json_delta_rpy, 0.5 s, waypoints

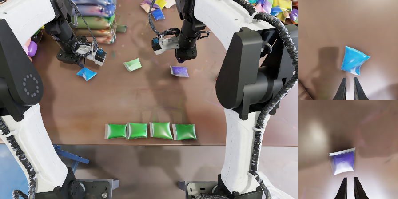R 457 -115 72, 5 3 -100, 100 0 5, 11. L 432 258 70, 3 -1 -100, -97 22 -3, 12. Camera 55 1 565, 42 0 -91, 2 -100 0

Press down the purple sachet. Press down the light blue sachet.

{"right": {"position": {"x": -12.3, "y": -1.1, "z": -4.0}, "rotation": {"roll": -1.3, "pitch": 3.7, "yaw": 1.2}}, "left": {"position": {"x": -7.4, "y": -1.6, "z": -2.4}, "rotation": {"roll": 0.2, "pitch": 2.6, "yaw": -0.4}, "grip": 0.11}}
